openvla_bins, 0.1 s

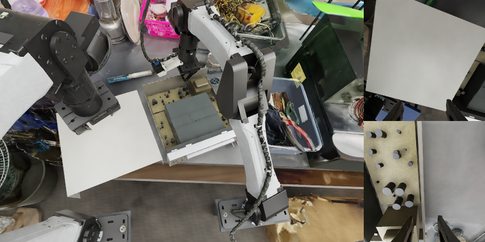R 7 -168 656, -9 43 90, -35 -86 38, 33. L -198 -3 427, -16 35 92, 74 -58 34, 57. Camera 585, 6 -44 -89

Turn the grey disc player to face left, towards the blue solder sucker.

128 128 128 128 129 128 91 128 128 128 128 128 128 157
